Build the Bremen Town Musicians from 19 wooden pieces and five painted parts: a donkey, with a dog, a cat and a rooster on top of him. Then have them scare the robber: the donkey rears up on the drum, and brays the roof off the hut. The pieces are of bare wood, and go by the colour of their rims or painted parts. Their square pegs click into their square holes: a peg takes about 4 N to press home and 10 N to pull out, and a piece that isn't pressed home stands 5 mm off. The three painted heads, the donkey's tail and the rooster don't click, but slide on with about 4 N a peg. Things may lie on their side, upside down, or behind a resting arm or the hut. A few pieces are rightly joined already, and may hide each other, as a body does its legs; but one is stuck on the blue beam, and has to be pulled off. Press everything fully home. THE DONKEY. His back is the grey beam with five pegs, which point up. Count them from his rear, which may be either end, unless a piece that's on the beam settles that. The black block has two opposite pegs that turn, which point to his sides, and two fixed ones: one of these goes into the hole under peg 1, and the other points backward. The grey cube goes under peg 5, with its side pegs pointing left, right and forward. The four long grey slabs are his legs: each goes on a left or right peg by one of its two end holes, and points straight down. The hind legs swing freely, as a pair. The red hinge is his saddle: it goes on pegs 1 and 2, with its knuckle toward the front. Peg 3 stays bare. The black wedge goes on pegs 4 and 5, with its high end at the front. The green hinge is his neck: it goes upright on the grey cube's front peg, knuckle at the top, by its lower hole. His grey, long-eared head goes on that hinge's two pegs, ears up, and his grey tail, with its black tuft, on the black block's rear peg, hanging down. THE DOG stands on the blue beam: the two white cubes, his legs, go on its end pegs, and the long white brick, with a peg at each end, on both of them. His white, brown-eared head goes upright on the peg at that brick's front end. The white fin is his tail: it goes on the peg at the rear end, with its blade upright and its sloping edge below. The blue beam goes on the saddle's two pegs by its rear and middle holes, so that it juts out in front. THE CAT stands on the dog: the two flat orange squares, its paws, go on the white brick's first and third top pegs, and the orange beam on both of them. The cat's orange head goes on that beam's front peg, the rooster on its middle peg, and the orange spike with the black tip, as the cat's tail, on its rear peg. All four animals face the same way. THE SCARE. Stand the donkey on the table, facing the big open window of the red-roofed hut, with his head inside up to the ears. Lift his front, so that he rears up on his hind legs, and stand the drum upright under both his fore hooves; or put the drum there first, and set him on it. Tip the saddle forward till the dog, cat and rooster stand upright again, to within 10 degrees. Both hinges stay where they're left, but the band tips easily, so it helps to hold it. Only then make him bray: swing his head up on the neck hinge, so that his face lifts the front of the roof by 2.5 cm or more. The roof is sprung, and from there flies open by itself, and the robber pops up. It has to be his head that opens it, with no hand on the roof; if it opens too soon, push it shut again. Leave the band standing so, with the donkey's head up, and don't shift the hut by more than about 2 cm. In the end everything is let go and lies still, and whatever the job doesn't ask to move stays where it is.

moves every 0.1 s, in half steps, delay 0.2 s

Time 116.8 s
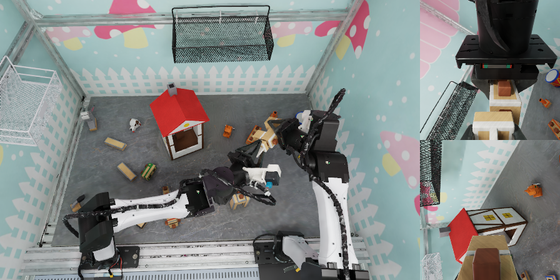C559 R551664364454549575541586469031 L540657343565493576543585471030

L513518488497504505490
L511518488497504505490
L511518488497504505490
L511518488497504505490
L511518488497504505490
L511518488497504505490
L510518492497504505490
L508518493497502505490
L508518493499502506490
L494506489502502502490
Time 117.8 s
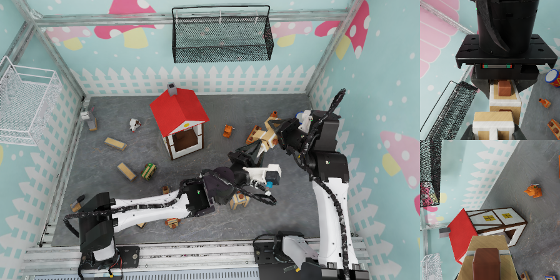C559 R551664364455549575541586469031 L541657343565493576543585471030

R500500500 L479494483502500498490
L476496478
L473496474
R503496505 L474494478
R508494510505504497490 L475492484
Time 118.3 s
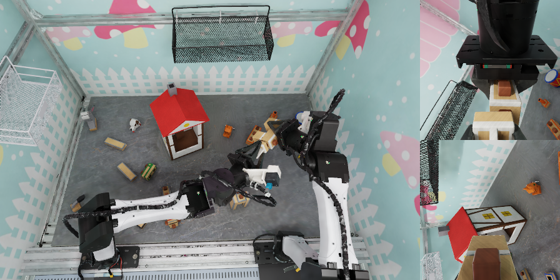C559 R550665363452550573541586468031 L540658342565493576544585470030

R512496511505506495490 L475486491
R513496513505508495490 L475484491
R513496513505508495490 L480494489502498502490
R513496513505508495490 L484506488501498504490
R513496513505508495490 L486514489500498508490
R513496513505508495490 L488520489500498510490
R514496511505508495490 L490524490499498512490
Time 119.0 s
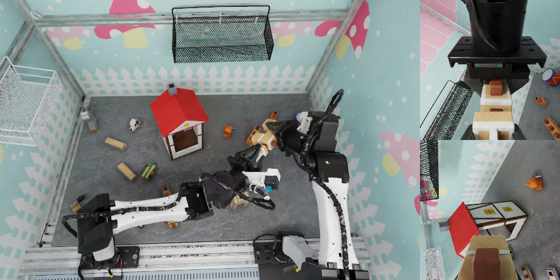C559 R549664363451549572540586469031 L540659341565494576543585470030

R512496511505508495490 L490526490499498512490
R510496510505506497490 L490518490500498510490
R508496508503504497490 L490510492501498506490
R507496508 L491504494499500504490
R507496508 L491502494
